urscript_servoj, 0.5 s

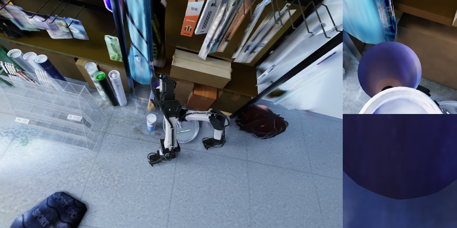R joints 52 112 73 38 19 1, 397 197 266, 83 56 -1, 56 -83 -1, 66. L joints -9 91 139 -88 -2 -2, 327 184 461, 77 -8 -64, -10 -99 0, 65. Camera -112 366 1193, 35 -24 -91, -29 -95 14
servoj([0.9107, 1.9524, 1.2665, 0.6688, 0.3291, 0.0122]) # right
rq_move(73) # right
servoj([-0.1562, 1.5874, 2.4205, -1.5342, -0.0298, -0.0350]) # left
rq_move(74) # left

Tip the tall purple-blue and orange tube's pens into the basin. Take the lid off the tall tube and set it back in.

servoj([0.9016, 2.0125, 1.1967, 0.7672, 0.3818, 0.0049]) # right
rq_move(131) # right
servoj([-0.1567, 1.7173, 2.5441, -1.5814, -0.0422, -0.0443]) # left
rq_move(88) # left
